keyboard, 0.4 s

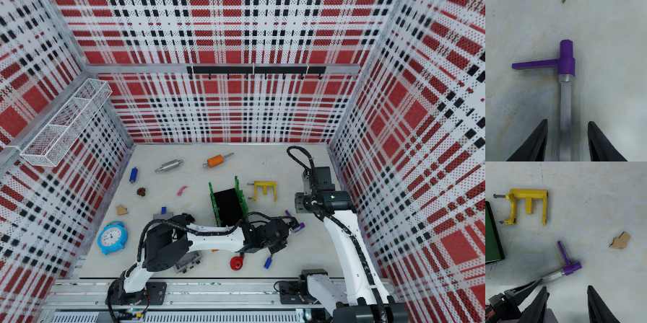R 224 680 376, -1 88 48, 100 0 1, 40. L 156 829 317, 57 73 38, 41 15 -90, 40. Camera 879, 0 76 65, 100 0 0

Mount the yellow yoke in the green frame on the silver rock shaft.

L> d10 f14 w8 x1
